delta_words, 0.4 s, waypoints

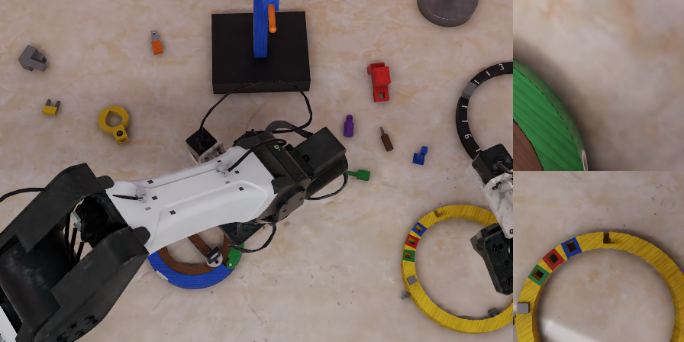R 280 714 209, -18 91 38, 90 0 43, 24. L -24 829 290, -23 94 26, 75 0 66, 0. Camera 845, 0 92 39, 100 0 0

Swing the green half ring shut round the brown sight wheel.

R tipaway 0 close 1 L left 2 up 1 tipaway 0
